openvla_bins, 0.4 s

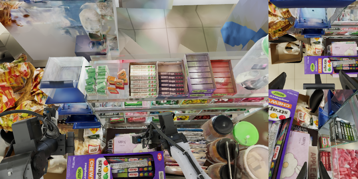R 18 215 886, -75 13 65, -8 -99 11, 19. L -266 169 675, -2 -3 100, 100 -3 1, 92. Camera 1132, -1 -41 -91

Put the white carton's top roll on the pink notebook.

128 143 160 125 126 122 48 128 128 128 128 128 128 255
